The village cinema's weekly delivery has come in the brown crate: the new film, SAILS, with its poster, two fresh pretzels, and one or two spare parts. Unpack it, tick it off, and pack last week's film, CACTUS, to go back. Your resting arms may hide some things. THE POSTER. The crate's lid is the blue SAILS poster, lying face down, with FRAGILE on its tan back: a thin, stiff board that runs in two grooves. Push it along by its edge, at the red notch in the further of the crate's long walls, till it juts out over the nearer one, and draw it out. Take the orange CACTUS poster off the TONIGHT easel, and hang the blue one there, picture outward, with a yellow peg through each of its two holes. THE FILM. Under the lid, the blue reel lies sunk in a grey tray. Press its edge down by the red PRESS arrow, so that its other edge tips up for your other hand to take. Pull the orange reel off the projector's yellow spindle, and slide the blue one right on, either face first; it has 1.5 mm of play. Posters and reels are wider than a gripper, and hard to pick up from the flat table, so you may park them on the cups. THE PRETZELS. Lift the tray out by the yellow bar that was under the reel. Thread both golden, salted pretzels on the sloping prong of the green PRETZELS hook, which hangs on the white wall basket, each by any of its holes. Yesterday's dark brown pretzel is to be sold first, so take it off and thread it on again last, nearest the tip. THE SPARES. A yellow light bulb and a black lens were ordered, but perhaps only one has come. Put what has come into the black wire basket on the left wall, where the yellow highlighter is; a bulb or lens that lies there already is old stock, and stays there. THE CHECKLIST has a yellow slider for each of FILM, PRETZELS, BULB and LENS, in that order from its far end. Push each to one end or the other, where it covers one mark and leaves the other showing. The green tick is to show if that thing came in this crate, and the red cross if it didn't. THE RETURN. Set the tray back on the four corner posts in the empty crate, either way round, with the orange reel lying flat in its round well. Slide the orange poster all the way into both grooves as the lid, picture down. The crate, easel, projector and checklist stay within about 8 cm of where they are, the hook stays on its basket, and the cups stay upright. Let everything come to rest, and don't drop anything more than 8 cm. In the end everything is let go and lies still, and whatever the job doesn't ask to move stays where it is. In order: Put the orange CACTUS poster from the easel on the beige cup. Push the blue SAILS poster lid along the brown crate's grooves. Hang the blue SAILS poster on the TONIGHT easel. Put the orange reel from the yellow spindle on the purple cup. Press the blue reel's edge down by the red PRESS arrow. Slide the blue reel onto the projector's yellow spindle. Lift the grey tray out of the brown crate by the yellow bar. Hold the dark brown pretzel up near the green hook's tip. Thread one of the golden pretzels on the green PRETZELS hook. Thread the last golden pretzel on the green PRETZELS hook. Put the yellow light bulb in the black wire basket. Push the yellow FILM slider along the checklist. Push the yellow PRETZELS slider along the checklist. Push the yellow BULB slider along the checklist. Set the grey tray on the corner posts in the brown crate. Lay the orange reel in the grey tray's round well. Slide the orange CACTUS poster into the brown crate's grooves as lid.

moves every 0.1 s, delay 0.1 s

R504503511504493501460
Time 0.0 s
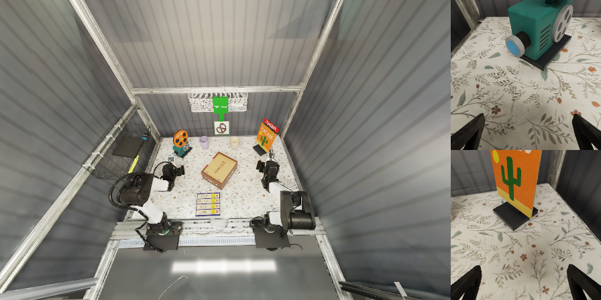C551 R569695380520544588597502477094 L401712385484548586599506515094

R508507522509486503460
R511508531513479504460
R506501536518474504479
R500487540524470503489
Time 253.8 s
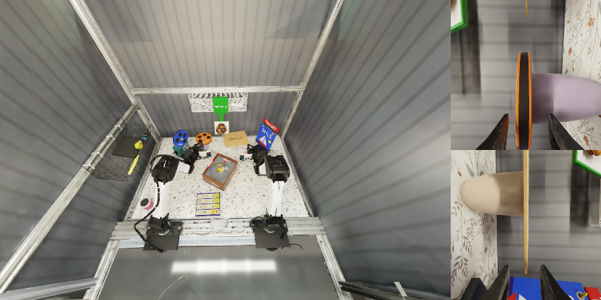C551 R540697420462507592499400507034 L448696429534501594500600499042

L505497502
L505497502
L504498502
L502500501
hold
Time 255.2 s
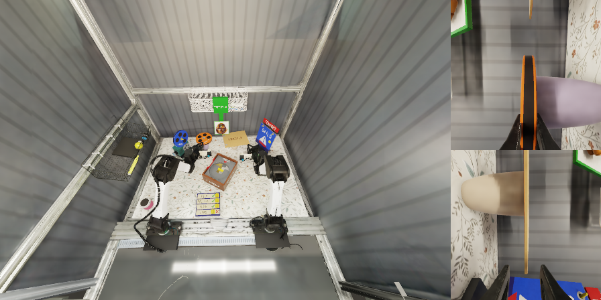C551 R540697420462507592499400507034 L449695430535500594500600500014

L499501499500500500487
L499501499500500500487
L499495499501500499490
L499489499502500499490
L499483499503499499490
L499477499504499499490
L499471499505500498490
L500466498506500498490
L497465487505500499490
L493464477504500499490
L490463466502500499490
L489463463503500499490
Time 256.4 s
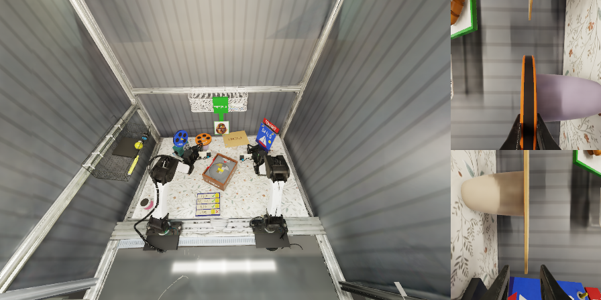C551 R540697420462507592499400507034 L448694424535503594499600497014

L488465461502499499490
L487467459502499500490
L489468467503499499490
L487475467501498500490
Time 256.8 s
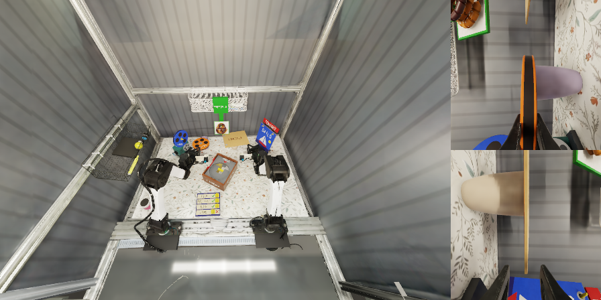C551 R540697420462507592499400507034 L444693411535509593498600491014

L485482466499496501490
L485485468498496501490
L500481469498498502490
L515478470497500502490
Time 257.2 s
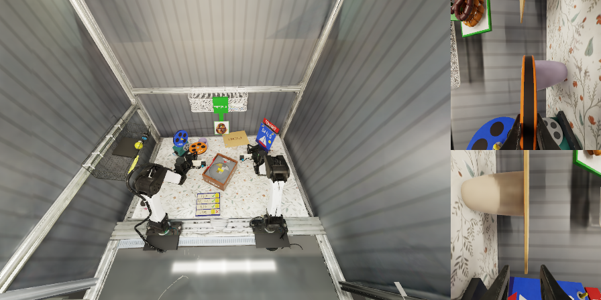C551 R540697420462507592499400507034 L441693402532516594496599485014

L525474466497502503490
L520475474
L517476475499501501490
L517480475497500502490
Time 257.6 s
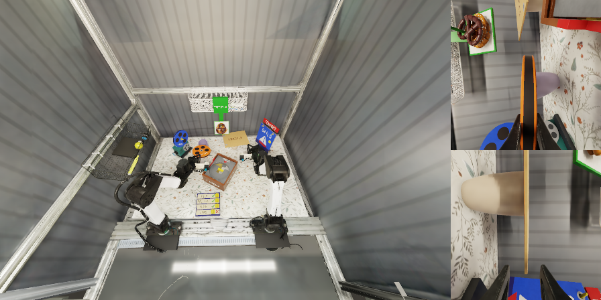C551 R540697420462507592499400507034 L451688392536521591492598480014

L520479470496500502490
L518477474498501501490
L517478475498501501490
L517480475497500501490
